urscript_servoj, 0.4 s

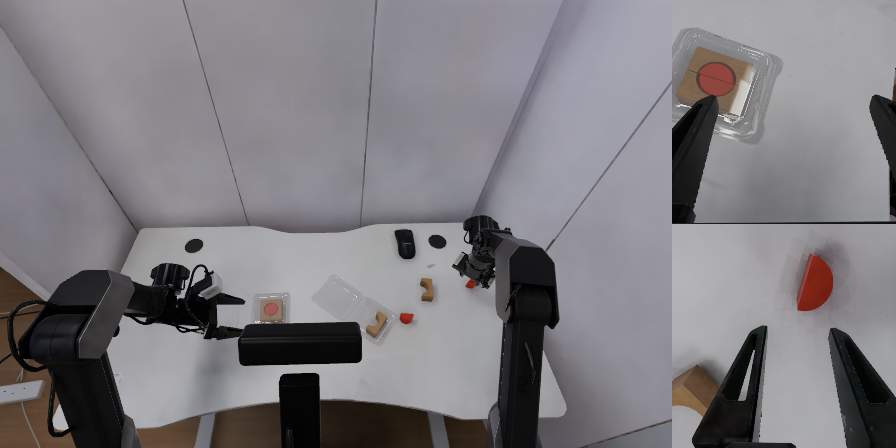R joints -7 134 -102 36 -7 33, 471 -413 60, 23 -16 -96, -65 -76 -3, 36. L joints 1 112 -50 4 -59 56, 324 190 133, 16 -85 -50, -92 -31 23, 88. Camera -46 -36 891, 66 0 -75, 0 -100 0
servoj([-0.1273, 2.3425, -1.7874, 0.6293, -0.1289, 0.5730]) # right
rq_move(156) # right
servoj([0.0116, 1.9571, -0.8671, 0.0770, -1.0250, 0.9693]) # left
rq_move(12) # left

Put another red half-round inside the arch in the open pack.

servoj([-0.1375, 2.3838, -1.8873, 0.6940, -0.1763, 0.6409]) # right
rq_move(157) # right
rq_move(11) # left
